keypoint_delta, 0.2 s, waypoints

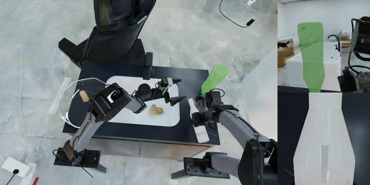R 329 834 303, -6 98 21, 99 3 15, 52. L 222 694 416, 96 -24 11, 12 4 -99, 91. Camera 864, 2 87 49, 100 -2 0

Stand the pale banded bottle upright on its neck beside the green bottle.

R500501501540501504459499492 L500500500501500496500500504
